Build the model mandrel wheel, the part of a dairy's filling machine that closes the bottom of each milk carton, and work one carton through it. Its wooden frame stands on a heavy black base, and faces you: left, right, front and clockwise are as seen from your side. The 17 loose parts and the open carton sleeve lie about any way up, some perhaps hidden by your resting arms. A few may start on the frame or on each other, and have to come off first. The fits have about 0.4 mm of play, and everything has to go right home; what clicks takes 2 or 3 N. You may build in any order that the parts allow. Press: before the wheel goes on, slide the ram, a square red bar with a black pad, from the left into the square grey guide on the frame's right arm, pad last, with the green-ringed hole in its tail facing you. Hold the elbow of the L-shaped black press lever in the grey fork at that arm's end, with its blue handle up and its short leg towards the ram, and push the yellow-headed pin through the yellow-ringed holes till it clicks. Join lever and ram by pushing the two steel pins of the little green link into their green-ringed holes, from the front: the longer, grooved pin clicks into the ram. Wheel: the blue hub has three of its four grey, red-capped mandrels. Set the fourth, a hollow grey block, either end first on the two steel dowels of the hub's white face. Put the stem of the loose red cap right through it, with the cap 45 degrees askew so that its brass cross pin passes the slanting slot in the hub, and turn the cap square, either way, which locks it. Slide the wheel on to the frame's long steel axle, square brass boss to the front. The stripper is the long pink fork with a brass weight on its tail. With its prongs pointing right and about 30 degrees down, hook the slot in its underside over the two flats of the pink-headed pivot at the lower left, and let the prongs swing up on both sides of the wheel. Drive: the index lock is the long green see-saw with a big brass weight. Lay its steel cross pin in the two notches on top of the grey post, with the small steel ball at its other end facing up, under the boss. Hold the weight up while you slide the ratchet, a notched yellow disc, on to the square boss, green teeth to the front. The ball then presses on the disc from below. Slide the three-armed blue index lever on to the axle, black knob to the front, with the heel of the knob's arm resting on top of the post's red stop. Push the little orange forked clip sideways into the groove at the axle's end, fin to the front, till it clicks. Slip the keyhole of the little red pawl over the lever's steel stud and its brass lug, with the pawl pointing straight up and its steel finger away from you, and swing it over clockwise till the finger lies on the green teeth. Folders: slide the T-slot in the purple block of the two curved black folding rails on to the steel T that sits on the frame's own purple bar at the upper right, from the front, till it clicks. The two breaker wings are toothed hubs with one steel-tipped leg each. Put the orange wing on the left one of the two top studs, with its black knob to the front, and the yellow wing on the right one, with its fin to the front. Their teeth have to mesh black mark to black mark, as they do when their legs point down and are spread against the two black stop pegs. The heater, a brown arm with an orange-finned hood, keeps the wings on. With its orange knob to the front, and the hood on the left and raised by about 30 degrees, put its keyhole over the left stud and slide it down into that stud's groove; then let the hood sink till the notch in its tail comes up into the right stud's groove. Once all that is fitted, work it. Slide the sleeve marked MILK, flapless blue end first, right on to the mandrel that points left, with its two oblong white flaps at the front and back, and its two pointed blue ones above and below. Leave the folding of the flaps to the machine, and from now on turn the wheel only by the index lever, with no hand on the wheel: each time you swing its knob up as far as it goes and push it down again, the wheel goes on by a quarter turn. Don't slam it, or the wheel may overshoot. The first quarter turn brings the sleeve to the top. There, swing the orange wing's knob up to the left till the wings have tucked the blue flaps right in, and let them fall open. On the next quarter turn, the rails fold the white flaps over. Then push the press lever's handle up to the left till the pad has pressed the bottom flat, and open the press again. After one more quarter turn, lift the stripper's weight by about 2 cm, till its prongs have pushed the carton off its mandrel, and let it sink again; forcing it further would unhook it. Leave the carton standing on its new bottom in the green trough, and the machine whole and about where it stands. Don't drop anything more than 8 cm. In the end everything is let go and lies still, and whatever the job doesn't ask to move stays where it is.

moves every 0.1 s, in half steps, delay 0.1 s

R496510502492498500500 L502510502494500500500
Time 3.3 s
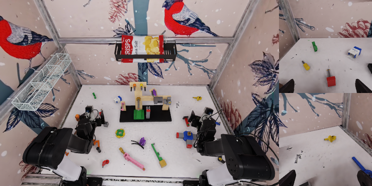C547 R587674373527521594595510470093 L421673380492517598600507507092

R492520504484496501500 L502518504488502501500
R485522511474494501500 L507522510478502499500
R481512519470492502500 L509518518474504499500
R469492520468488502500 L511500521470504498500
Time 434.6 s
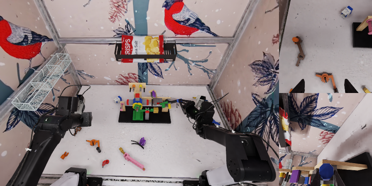C547 R555657386457519589536593497018 L423648350497579561600503501059

L511512487498508496500
L509512487498506496500
L509512487498506496500
L507512488
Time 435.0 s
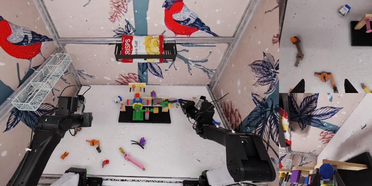C547 R555657386457519589536593497018 L423648350499579561600502498059

L507512488
L507512488
L507512488
L507512488
L507512488
L507512488
L507512488
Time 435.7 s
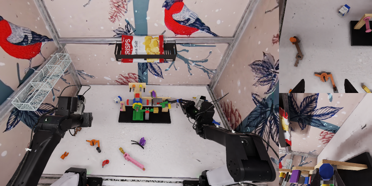C547 R555657386457519589536593497018 L424648350500580560600502498059

L505508490
L504502494
hold
hold
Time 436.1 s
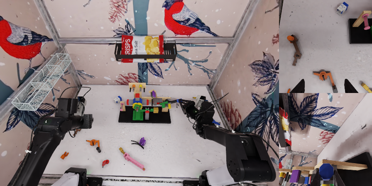C547 R555657386457519589536593497018 L424649348501580560600501496059

R498500500500500500514
hold
R500500502500500500522
R506506504498504498511
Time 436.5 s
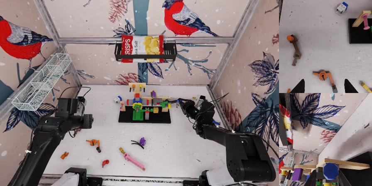C547 R554656386455517588535594500033 L424649348502580560600501496059

R508510504496506498506
R510512505496508498500
R512512505496510498500
R512514505494510498500
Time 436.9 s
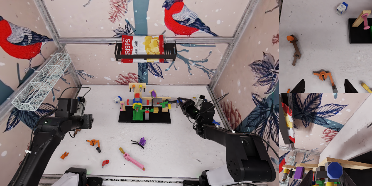C547 R553655385454515587534594502041 L424649348502580560600501496059

R512516505494510498500
R512516505494510498500
R512516505494510496500
R512516505494510496500
R512516505494510496500
R512516505494510496500
R512516505494510496500
R510516503494508496500
R510516503494506498500
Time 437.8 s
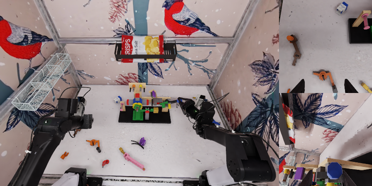C547 R554655386455516588534594501041 L424649348502580560600501496059

R508512502496504498500
R504510502
R502510502
R504510502
R504510502
R504510502
R502510502
R502510502
R502510502
R504510502
R504510502
R504510502
R502510502
R502510502
R502510502
R502510500
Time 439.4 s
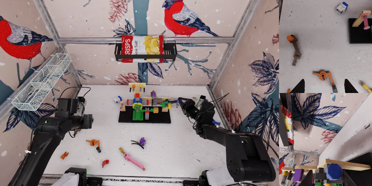C547 R555656386456516588534594500041 L424649348502580560600501496059

R502510500
R502508500
R500508500
R500506500
R500506500
R502506494
R503504486496498500500
R510504467
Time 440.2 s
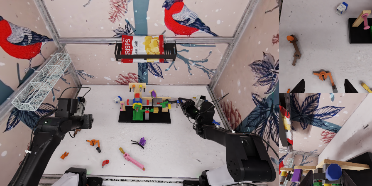C547 R555657386456518588535594498041 L424649348502580560600501496059

R519496451496496498500
R527482435496496498500
R524476427496494500500
R521470407492490500505
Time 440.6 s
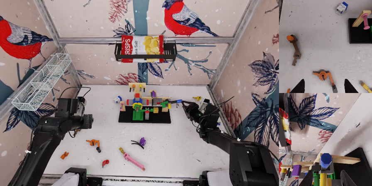C547 R559656379458520589535593495041 L424649348502580560600501496059

R520474393488488503505
R514472381488490503500
R503478376488492503500
R461492406480488497500
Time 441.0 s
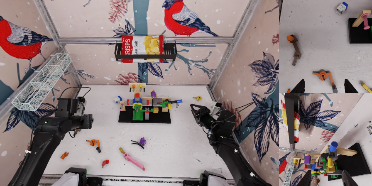C547 R566647364460519590536593497045 L424649348502580560600501496059

R429502440472482493500
R382508474463470486500
R363502493463468478500
R355498488468468466500
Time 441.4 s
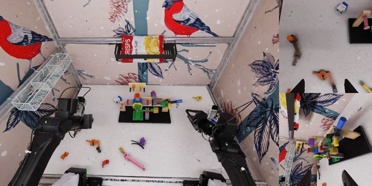C547 R552644354449529581541591494045 L424649348502580560600501496059

R363500479472472459500
R374500461479474453500
R383496450487476451500
R388494434497472448500
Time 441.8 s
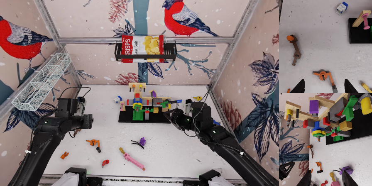C547 R524644349438550560559580494045 L424649348502580560600501496059

R394496425503468446500
R402512427511460441500
R406526435517454437500
R415562448518446433500
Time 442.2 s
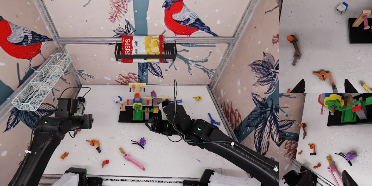C547 R502644335440566545577562513045 L424649348502580560600501496059

R420586456518438429500
R428602458518432431500
R429606452518426433500
R433604445519424439500
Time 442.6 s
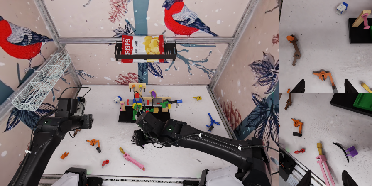C547 R487661326454583531584530544045 L424649348502580560600501496059

R435602441517422443500
R445596451514436453500
R454590462510448463500
R473566481507468478500
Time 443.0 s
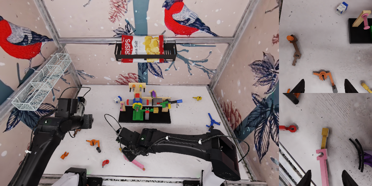C547 R477680316470593520566505575045 L424649348502580560600501496059

R482542495505482488500
R486512505504492498500
R488498505
R490496503
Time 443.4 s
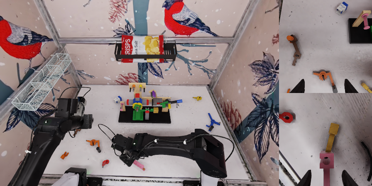C547 R475688315476595518558499581045 L424649348502580560600501496059

R492496502
R494498500
R494498500
R494498500
R494498500
R494498500
R496498500
R494498500
R494498500
R494498500
R494498500
R494498500
R496496500
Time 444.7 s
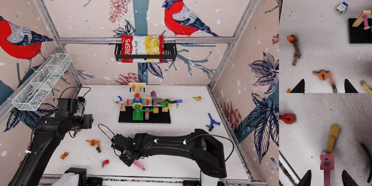C547 R475688315476595519557499582045 L424649348502580560600501496059

R496496500
hold
hold
hold
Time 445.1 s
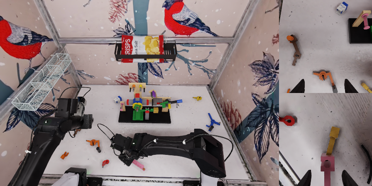C547 R474688315475595519557499582045 L424649348502580560600501496059

hold
R498506502
R496512506500502500500
R495526510
R493530512
R493532514
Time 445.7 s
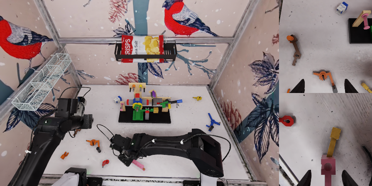C547 R473690315476595519557498582045 L424649348502580560600501496059

R497526510
R500524508
R504526508
R508530508
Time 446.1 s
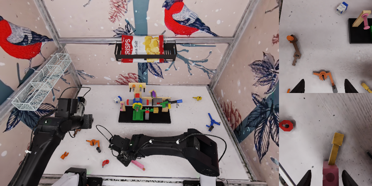C547 R471692316474595520557499582045 L424649348502580560600501496059

R510534507
R510528505
R510526505
R510522505498500496500
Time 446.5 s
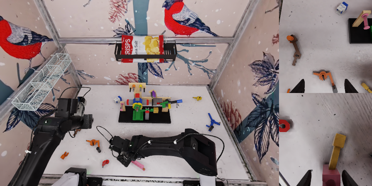C547 R471695316474595520557499582045 L424649348502580560600501496059

R512520505
R512518505
R512512505
R510510505
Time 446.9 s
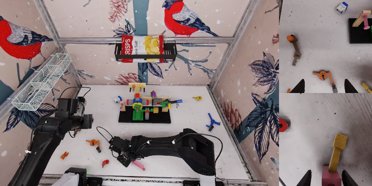C547 R471696316475595519557498582045 L424649348502580560600501496059

R510510505
R510510503
R510510503
R510510503
R510510503
R510510503
R510510503
R508510502
R506506498
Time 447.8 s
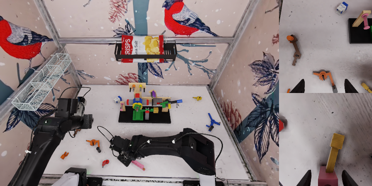C547 R472697317476595519558498582045 L424649348502580560600501496059

R502504498
R502504498
R502504498
R502504498
R502504498
R502504496
R502502496
R500502498
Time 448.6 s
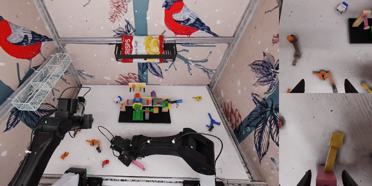C547 R472697317476595519558498582045 L424649348502580560600501496059

hold
R498500498500500502467
R500500498500500500467
R500500498500500500481
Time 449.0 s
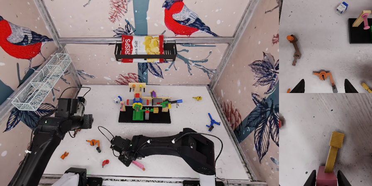C547 R472697317476595519557498582027 L424649348502580560600501496059

R500498498500500500490
R500500498500500500490
R500500498500500500490
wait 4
R504490498
R508482496500500496490
R498452502508490502490 L508500502502498496500
R493422510518480507490 L516500501501496490500
R489386521541462520490 L544498502500494466495
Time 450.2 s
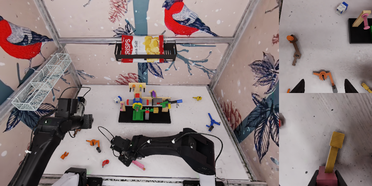C547 R473697317477595519556497583023 L424649348502580560600500496059

R482352531564446533490 L570496502499490446495
R488334537582438540490 L602492497494488422491
R490330539594436541490 L626488489487488407493
R499344548602444537490 L635482477477488397491
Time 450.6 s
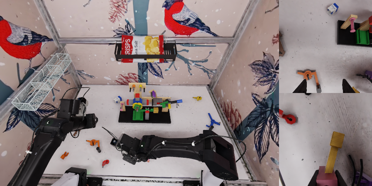C547 R476683319462587532535481592023 L434650347518579559597477501051

R505352558604452535490 L639476469468490394494
R515362565608462528490 L634470457456492396500
R524364571610470526490 L629464447449496399500
R542368570609480524490 L621458440441500407500
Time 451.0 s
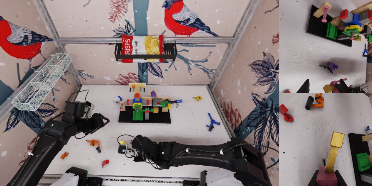C547 R482673324443565551512445583023 L452648342551571549576436513044

R554366565607486522490 L613458436439502413500
R547378550587494521490 L599468447446504431500
R536390536569498520490 L588480459455506446500
R511400523547500522490 L569490478470506466500
